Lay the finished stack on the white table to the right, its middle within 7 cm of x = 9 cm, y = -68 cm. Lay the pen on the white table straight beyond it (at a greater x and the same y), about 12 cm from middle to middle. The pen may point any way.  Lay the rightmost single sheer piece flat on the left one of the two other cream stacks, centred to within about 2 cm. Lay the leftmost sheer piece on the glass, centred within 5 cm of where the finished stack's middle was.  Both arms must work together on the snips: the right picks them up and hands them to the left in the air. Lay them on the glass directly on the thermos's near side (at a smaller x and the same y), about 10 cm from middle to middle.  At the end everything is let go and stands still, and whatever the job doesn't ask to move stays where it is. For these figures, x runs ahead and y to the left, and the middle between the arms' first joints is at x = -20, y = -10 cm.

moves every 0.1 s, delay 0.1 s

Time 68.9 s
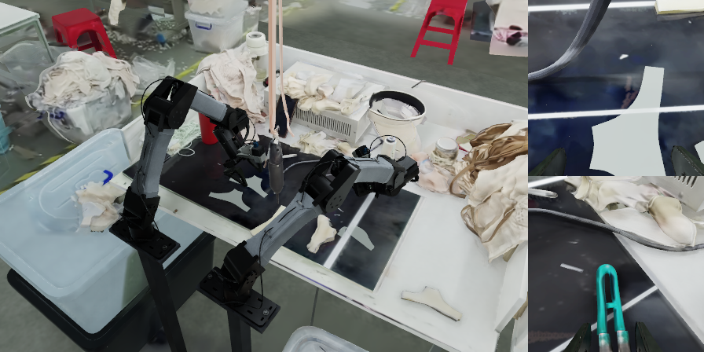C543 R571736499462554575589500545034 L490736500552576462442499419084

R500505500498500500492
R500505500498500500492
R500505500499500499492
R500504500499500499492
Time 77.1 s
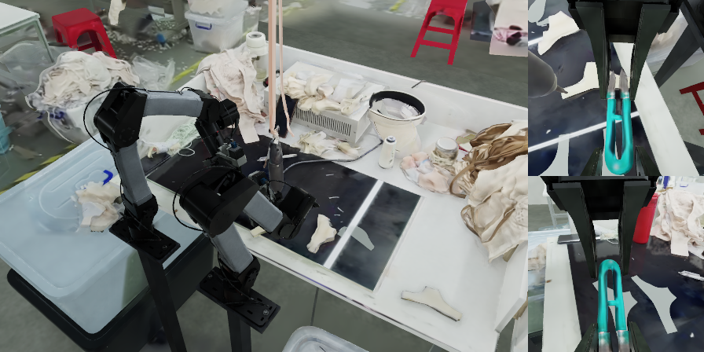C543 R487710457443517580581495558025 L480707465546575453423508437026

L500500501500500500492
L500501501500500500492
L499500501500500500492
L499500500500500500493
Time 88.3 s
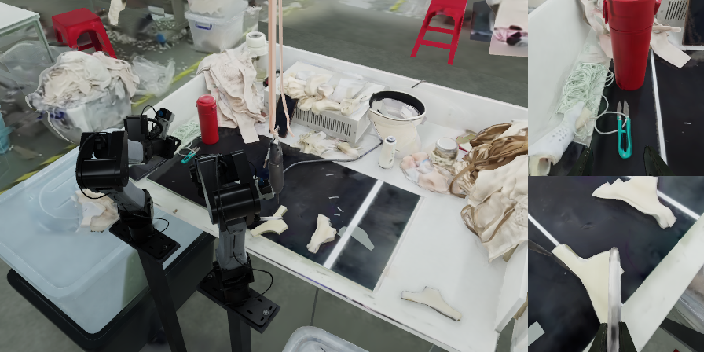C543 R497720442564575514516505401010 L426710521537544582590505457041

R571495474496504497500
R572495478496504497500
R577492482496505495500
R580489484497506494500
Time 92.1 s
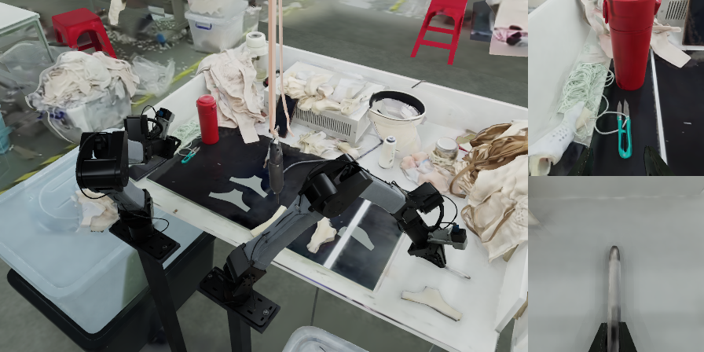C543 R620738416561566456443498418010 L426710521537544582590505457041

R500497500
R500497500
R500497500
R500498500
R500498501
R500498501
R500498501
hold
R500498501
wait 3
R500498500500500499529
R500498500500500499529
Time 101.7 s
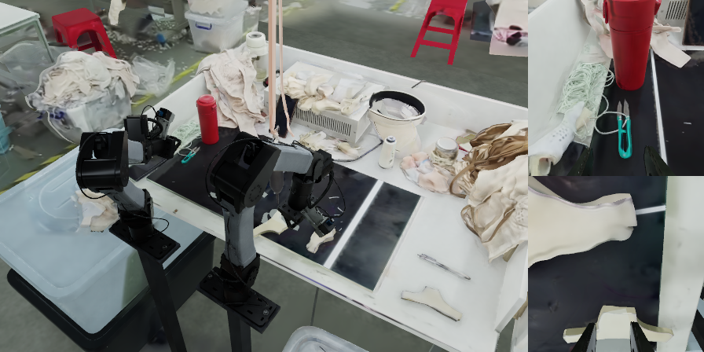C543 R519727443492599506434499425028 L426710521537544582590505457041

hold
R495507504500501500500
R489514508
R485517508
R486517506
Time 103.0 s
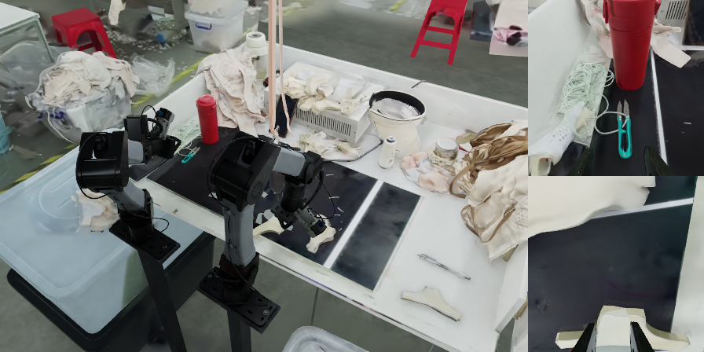C543 R515732447493599508434502425028 L426710521537544582590505457041

R499506498497500501523
R499503499498500501523
R500501500499500500513
hold
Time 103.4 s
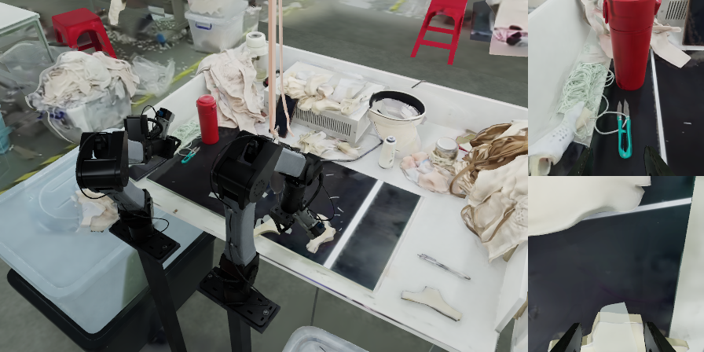C543 R514734447491599506434499425049 L426710521537544582590505457041

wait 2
R505489504504499497500
R509479508507499494500
R513469507508498493500
R518461505509497493500
R518460494504498496500
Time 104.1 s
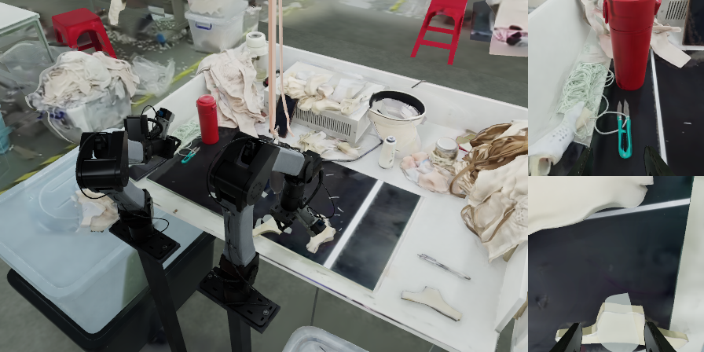C543 R515730447493599509435503424049 L426710521537544582590505457041

R516461484500499499500
R512468482499500500500
R510474486499500500500
R508481493
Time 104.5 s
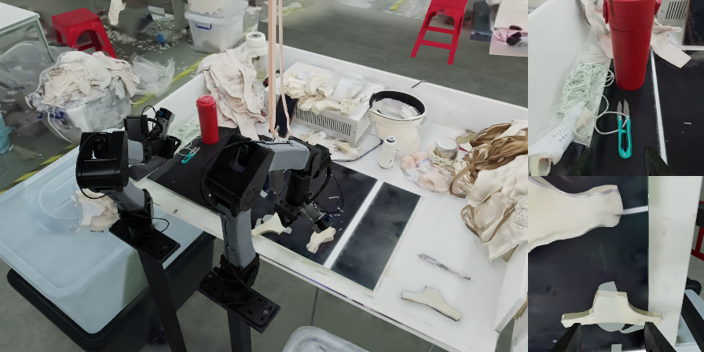C543 R517721442490599505434497425049 L426710521537544582590505457041

R509486499503499497500
R508489502504499496500
R508489501503500497500
R508489501503500497500
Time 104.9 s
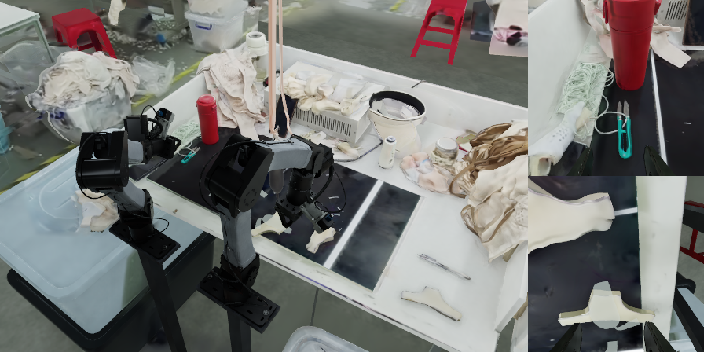C543 R517720440489599503434495425049 L426710521537544582590505457041

R508489502503500497500
R506491502503500497500
R503495501
R502498499
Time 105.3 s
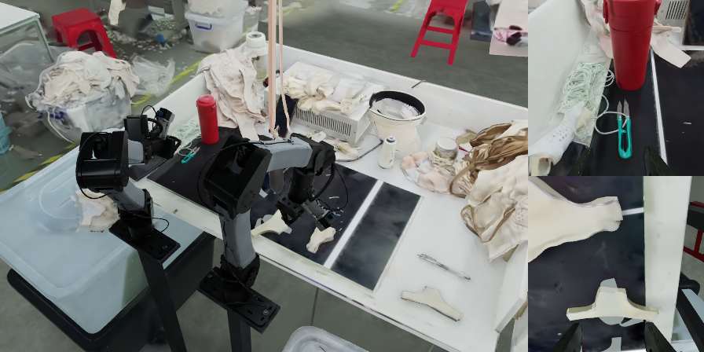C543 R519718441491599506434499425049 L426710521537544582590505457041

hold
hold
hold
hold
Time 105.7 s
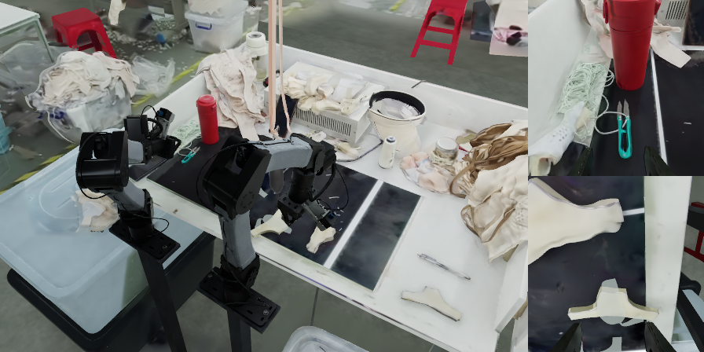C543 R519717441492599506434499425049 L426710521537544582590505457041

hold
hold
hold
hold
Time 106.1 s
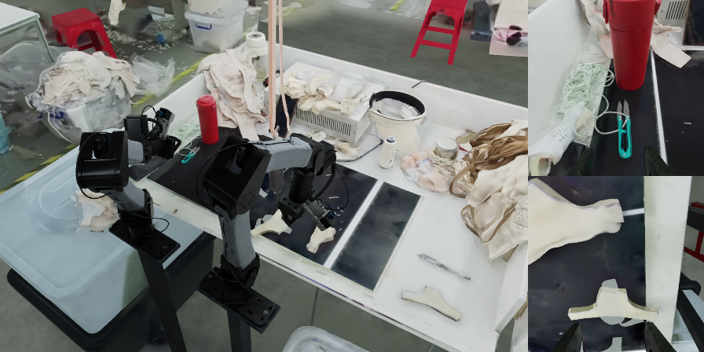C543 R519717441492599506434499425049 L426710521537544582590505457041

hold
hold
hold
hold
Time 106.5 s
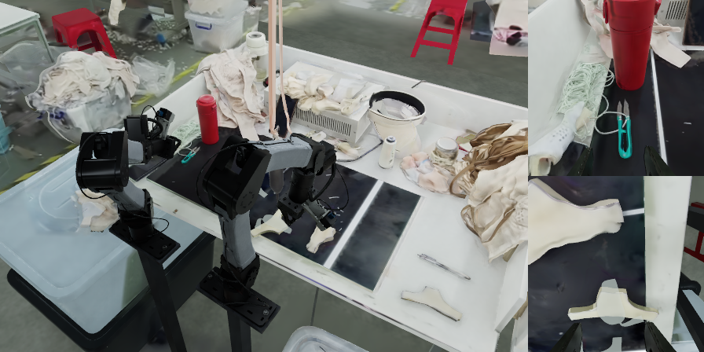C543 R519717441492599506434499425049 L426710521537544582590505457041

hold
hold
hold
hold
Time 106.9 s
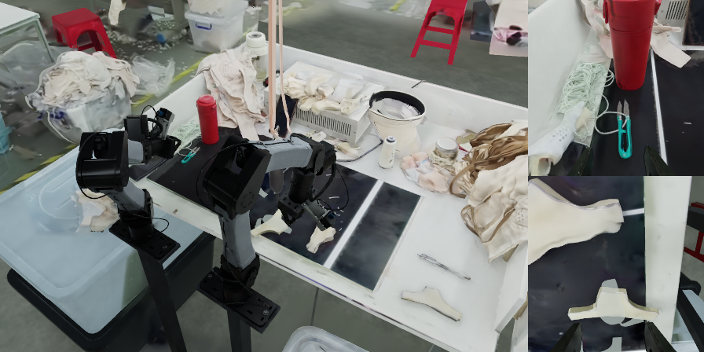C543 R519717441492599506434499425049 L426710521537544582590505457041

done
